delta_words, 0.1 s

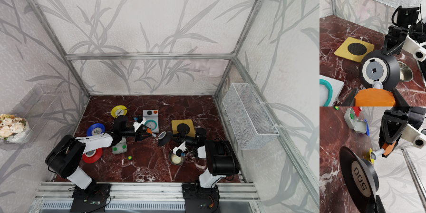R 66 784 388, -94 11 33, -3 -97 24, 3. L -73 756 402, 95 30 12, 21 -28 -94, 45. Camera 905, -1 78 63, 100 1 0

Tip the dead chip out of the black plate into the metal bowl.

R right 3 down 15 near 19 tipaway 6 ccw 5 tipright 1 close 3 L right 8 up 8 tipaway 2 cw 2 tipright 1 close 45
